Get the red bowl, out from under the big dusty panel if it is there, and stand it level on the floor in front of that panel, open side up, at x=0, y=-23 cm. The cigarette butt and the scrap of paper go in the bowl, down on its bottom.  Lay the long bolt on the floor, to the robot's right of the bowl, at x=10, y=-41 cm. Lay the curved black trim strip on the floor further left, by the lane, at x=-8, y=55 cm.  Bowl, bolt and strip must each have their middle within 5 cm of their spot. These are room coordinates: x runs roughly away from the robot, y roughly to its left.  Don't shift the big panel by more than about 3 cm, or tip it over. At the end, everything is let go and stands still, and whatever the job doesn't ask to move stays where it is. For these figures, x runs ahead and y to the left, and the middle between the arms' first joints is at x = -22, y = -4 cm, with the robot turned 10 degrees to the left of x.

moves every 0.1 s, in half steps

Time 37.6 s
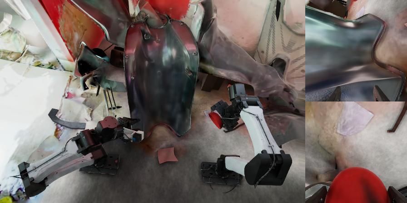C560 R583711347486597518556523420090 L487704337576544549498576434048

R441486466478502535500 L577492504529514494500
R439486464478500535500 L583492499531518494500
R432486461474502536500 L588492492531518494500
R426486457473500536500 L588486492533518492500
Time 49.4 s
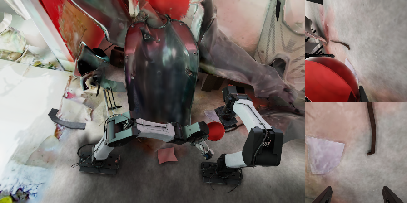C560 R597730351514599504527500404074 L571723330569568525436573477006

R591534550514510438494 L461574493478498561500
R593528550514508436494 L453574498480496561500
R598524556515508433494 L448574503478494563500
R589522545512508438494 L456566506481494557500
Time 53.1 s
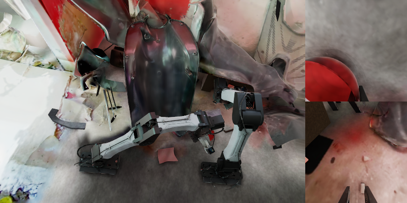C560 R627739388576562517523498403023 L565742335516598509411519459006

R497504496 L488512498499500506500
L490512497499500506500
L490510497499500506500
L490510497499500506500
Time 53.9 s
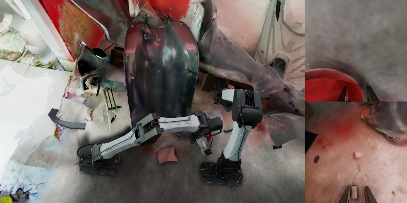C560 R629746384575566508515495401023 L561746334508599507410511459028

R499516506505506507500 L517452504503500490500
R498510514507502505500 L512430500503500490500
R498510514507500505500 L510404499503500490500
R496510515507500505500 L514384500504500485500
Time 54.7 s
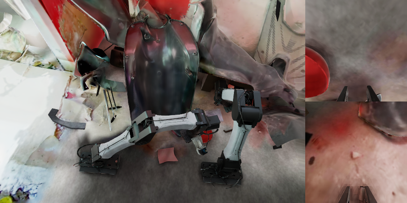C560 R630747384575566507513496401023 L549736331499600505411502455028

R496510513505500505500 L492376485505488459500
R495508511505498505500 L486386484505490461500
R495508509503498506500 L484390488506490457512
R495508509503498506500 L485396492508488455512
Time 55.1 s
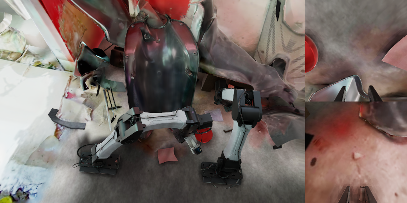C560 R630747385575566508513497401023 L539728328503600505414505449036

R495508507501498506500 L483406494508488457507
R494508503 L483406496508484453500
R496506499 L486408498509482448500
R495506495 L484412498508482451500
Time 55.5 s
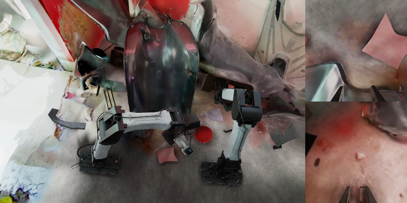C560 R630747386574566509513499401023 L527723326509599506418511443040

R497506494 L508418501508486455500
R497506494 L517424506508488455500
R497506494 L517436508508490457500
R497506494 L507440507509490459500
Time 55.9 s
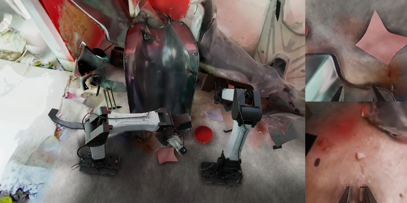C560 R630747386574566509513499401023 L521720324516598507423517439040

R497506494 L513432508509492459500
R497506494 L524430511509492459500
R497506494 L526434511509494460500
R497506494 L524440511507494463500
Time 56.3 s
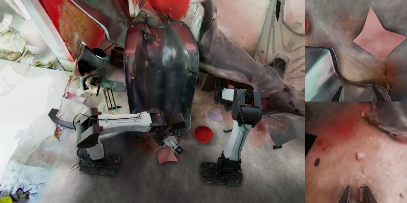C560 R630747386574566509513499401023 L517719324520598509426521436040

R497506494 L521440509507496463500
R495506495 L523438509509496462500
R497506494 L527436508509496464500
R497506494 L534438510508496467500
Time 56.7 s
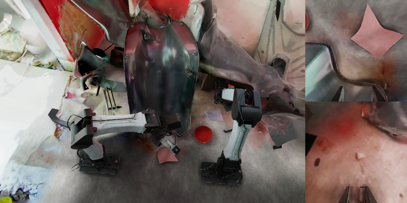C560 R630747386574566509513499401023 L515718324523597509428523435040

R497506494 L538442511508498469500
R497506494 L538444511508498469500
R497506494 L538444511508500469500
R497506494 L538444511508500469500
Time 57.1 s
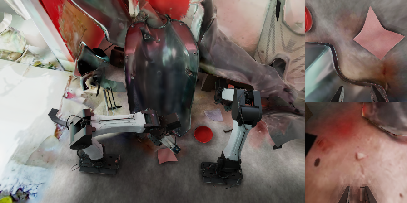C560 R630747386574566509513499401023 L516716324526596510429526435040

R497506494 L532450510508500473500
R497506494 L525464507506500481500
R497506494 L519480506505500489500
R497506494 L513492504
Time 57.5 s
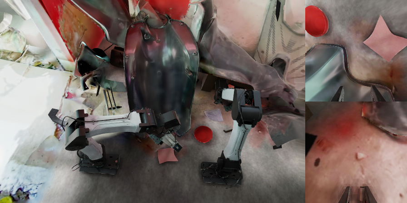C560 R630747386574566509513499401023 L519712325535593512432534436040

R497506494 L508494503
R497506494 L504496501
R497506494 L502496502
R497506494
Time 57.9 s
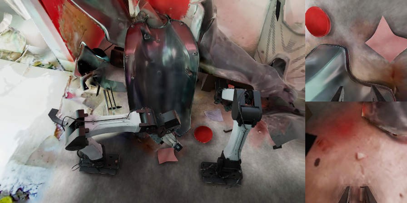C560 R630747386574566509513499401023 L520711325536592513432536436040

R497506494
R497506494
R497506494 L498504500
R497506494 L498504500
R497506494 L498504498
R497506494 L498504498
R497506494 L498504500
R497506494 L498504500
R495506495 L498504498
R497506494 L500504498
R497506494
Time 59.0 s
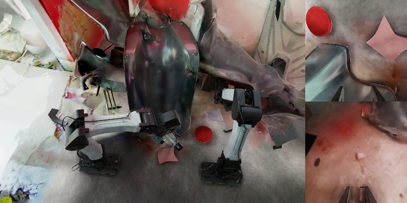C560 R630747386574566509513499401023 L520711326536592513432536436040

R497506494
R497506494
R497506494
R497506494
R497506494496500503483
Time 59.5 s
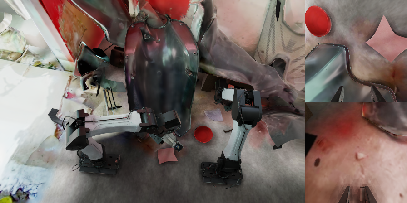C560 R630747387574566509513500401018 L520711326536592513432535436040

R497506494496500503483
R497504492496500501492
R498504488
R499504490
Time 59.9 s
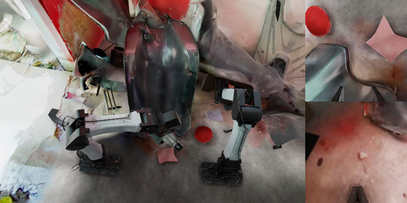C560 R630747387574567510513501401006 L520711326536592513432535436040

R498504488
R499504490
R499504490
R499488490
R501470490
R499466490
R499462492
R500462498
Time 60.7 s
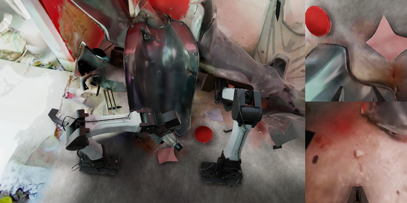C560 R629747385572569507513496401006 L520711326536592513432535436040

R503462504
R505462507508500497500
R506462511510500497500
R506462511510500497500
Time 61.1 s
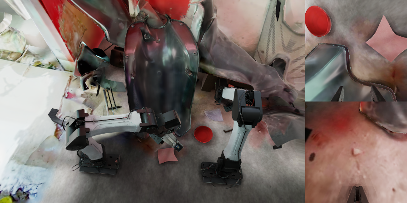C560 R628747384571570506514494401006 L520711326536592513432535436040

R506464513511500494500
R508466515511502492500
R508474513509502493500
R508484511507502493500
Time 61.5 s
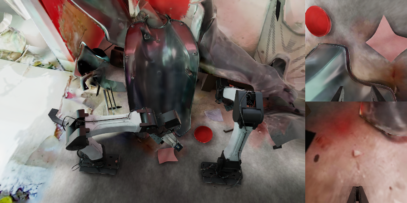C560 R628744385571570507514496401006 L520711326536592513432535436040

R507488509505502493500
R507488509505500493500
R505490509505500495500
R505492507
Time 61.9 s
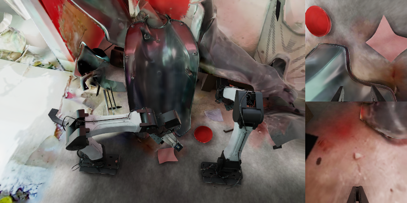C560 R629743385573568508513497401006 L520711326536592513432535436040

R503496504
hold
hold
hold
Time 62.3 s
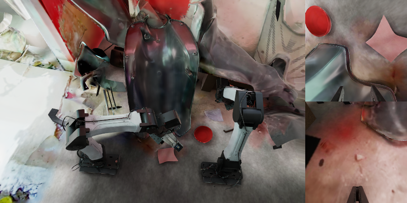C560 R629742386573568509514499401006 L520711326536592513432535436040

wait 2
R479490481501492494500
R460478461502482488500
R455472450502480484500
R447468451504474483500
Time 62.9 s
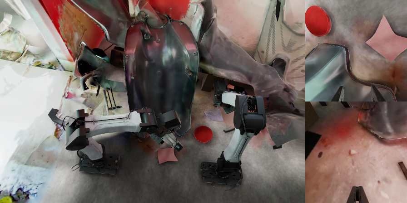C560 R624738380575564516521499402006 L520711326536592513432535436040

R450468454506472483500
R450474446504474483500
R451470448502472488500
R451468448503470490500
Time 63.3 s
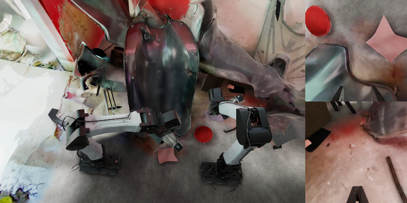C560 R617732373576558528534501406006 L520711326536592513432535436040

R452470442499470492500
R450470440496470497500
R450472440492468499500
R453478434488470500500
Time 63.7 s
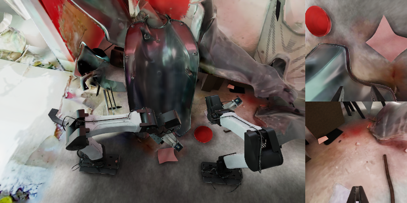C560 R607722365570554546551507414006 L520711326536592513432536436040

R446486430482468500500
R440494431478468501500
R438500432476468501500
R434516432478470499500
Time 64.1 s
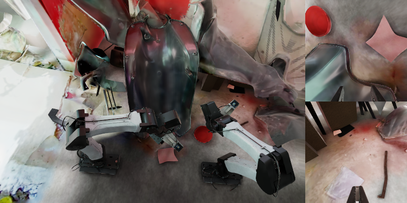C560 R597715357560555558566506425006 L520711326536592513432536436040

R431528437480470499500
R434534442482472498500
R447550449483476496500
R453564452487478496500
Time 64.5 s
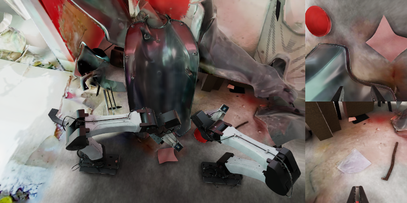C560 R584718351547558566580504440006 L520711326536592513432536436040

R460574457487480496500
R476560469489488495500
R483552480494492499500
R484548486494492501500
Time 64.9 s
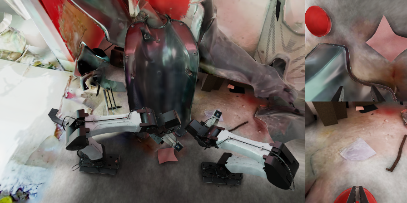C560 R579725347542560568585500447006 L520711326536592513432536436040

R484552484494490499500
R486550486494492499500
R486544488494492501500
R490540487494494501500
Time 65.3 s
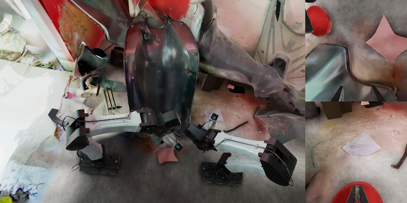C560 R576730346539560570587500451006 L520711326536592513432536436040

R490536487494494501500
R492538487492494499500
R494538487492494499500
R494538487490496499500
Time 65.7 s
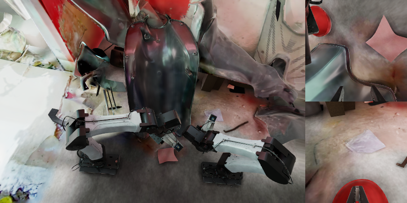C560 R574732345537560571589501454006 L520711326536592513432536436040

R496532486490496499500
R498528486490496497500
R502526486492498497500
R504526485490498497500
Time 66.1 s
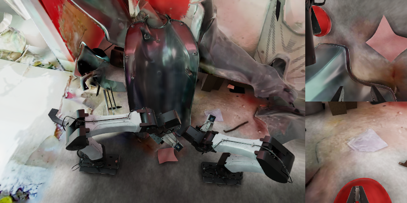C560 R573733346536560572589501455006 L520711326536592513432536436040

R506526485490498497500
R506526487490500497500
R504522487492500497500
R501514492
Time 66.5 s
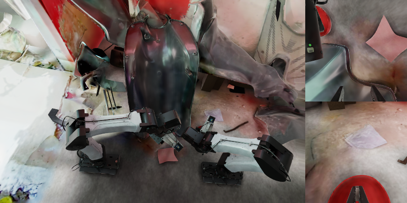C560 R574735344536562570589499455006 L520711326536592513432536436040

R499506496
hold
hold
hold
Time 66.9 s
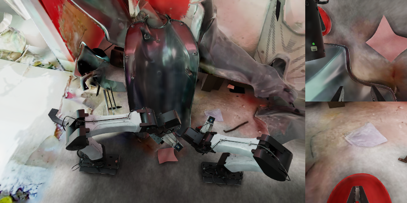C560 R574736344536563569589499455006 L520711326536592513432536436040

hold
R502518498
R502536498
R500540498
R494530503
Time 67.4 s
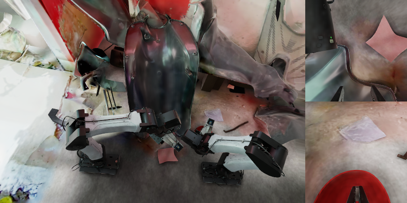C560 R576741342538563567589494455006 L520711326536592513432536436040

R487512508505498507500
R487502510505498507500
R491498507505498505511
R493498505503500504511
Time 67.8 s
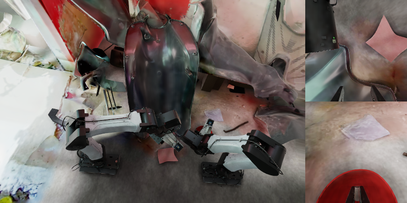C560 R575743343536563569589498455012 L520711326536592513432536436040

R496498503502500502508
R496498503
R496498503
R496498503
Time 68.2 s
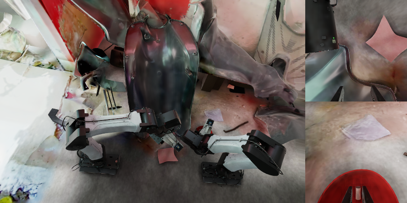C560 R574743343536563569589499455016 L520711326536592513432536436040

hold
hold
R500470502
R500442502
R517410524504502499500
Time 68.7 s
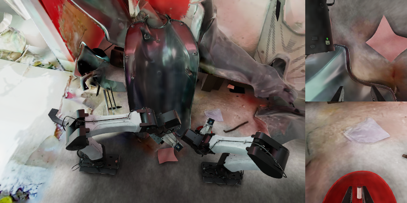C560 R573738344534562570589502455016 L520711326536592513432536436040

R540396541504504497500
R561418552501506492500
R562446556496500488500
R543470553494494489500
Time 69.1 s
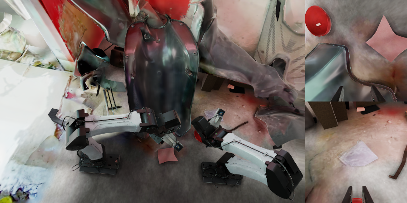C560 R582726351540560570585504448016 L520711326536592513432536436040

R531480566497490494507
R527484579502490500507
R530488589506490501500
R529492595508488503510
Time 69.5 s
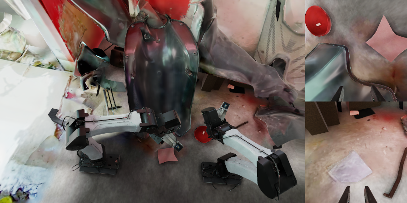C560 R592727358544562565584498445022 L520711326536592513432536436040

R525492600513486504510
R526494602517488504506
R528492605519486504511
R529488609523486503511
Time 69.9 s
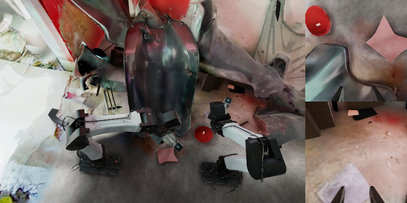C560 R601733369544564563584495446040 L520711326536592513432536436040

R531480613527488503506
R531480615528486500518
R533480615530486498518
R537482612530486498509
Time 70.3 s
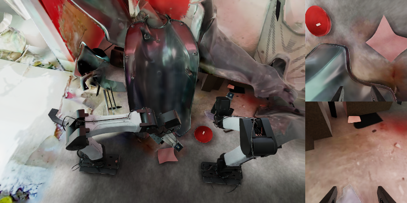C560 R608738381543562566585497447060 L520711326536592513432536436040

R539480612532486496500
R541476614531486494500
R541474614533486492500
R545470611531486492500
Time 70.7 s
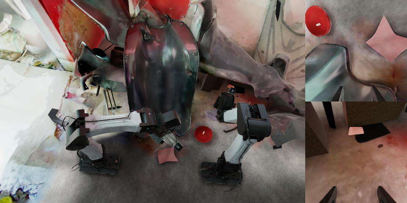C560 R615742394542557570586498450060 L520711326536592513432536436040

R547468607529486494500
R545466597526486495500
R535466578524488495500
R527470565518488496500
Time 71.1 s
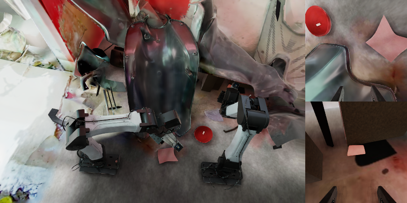C560 R622742405541551575588500452060 L520711326536592513432536436040

R524474555516490498500
R525474553514492498500
R524476545512492498500
R519478540510492499500
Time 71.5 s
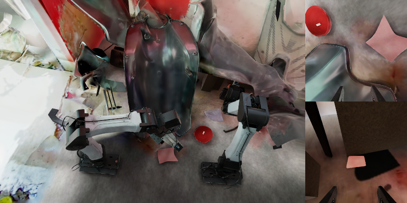C560 R626741411540549577589500454060 L520711326536592513432536436040

R517482534510494499500
R514488530508494501500
R514490528506494501500
R516490528506494499500
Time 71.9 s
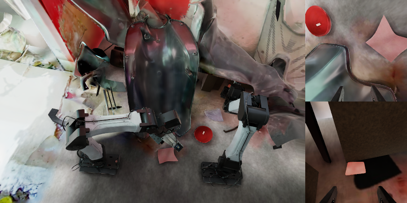C560 R628740413540548578589501454060 L520711326536592513432536436040

R516488526506496499500
R511490521506496499500
R506492515506496499500
R506490513506496499500
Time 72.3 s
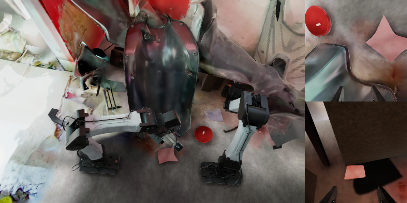C560 R628740415540548578589501454060 L520711326536592513432536436040

R506490513506496499500
R506488513506496499500
R506488513506496499500
R503488510
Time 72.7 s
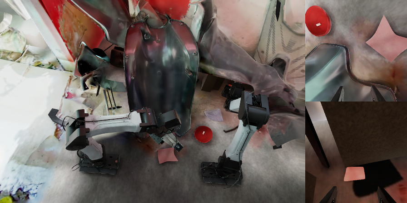C560 R629740416538547579590502456060 L520711326536592513432536436040

R501490508
R501492504
R501494504
R500496502
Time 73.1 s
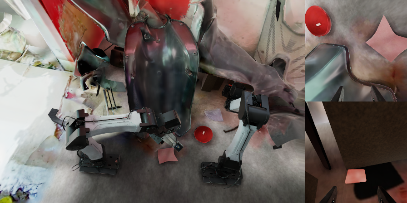C560 R629739416538546580590502457060 L520711326536592513432536436040

hold
hold
hold
hold
R506514513494502503500
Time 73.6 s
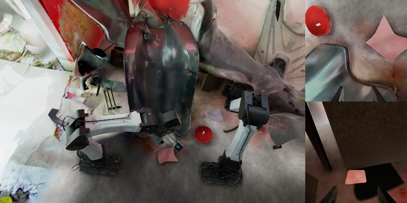C560 R629739417538545581590502457060 L520711326536592513432536436040

R509524525492500503500
R512534531489500506500
R509542519485500506500
R507542509485502506500
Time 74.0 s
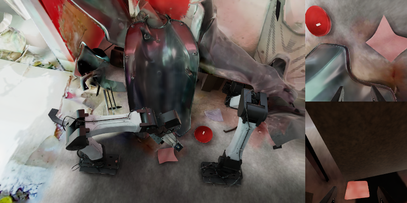C560 R631741423538546580590502456060 L520711326536592513432536436040

R503536504485500506500
R502534500489500506500
R500532498491500505500
R499534496491500505500
